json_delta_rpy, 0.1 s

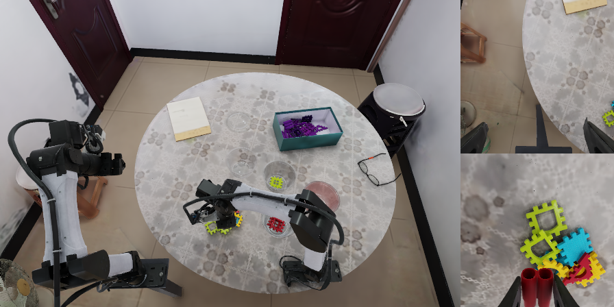R 164 1 88, 0 12 -99, 99 16 1, 29. L 271 356 319, 47 -1 -88, 3 -100 3, 92. Camera -136 -34 980, 56 0 -83, -2 -100 -2

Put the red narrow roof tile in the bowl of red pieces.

{"right": {"position": {"x": 0.2, "y": -7.0, "z": 5.6}, "rotation": {"roll": -0.1, "pitch": 0.1, "yaw": -2.9}, "grip": 0.15}}
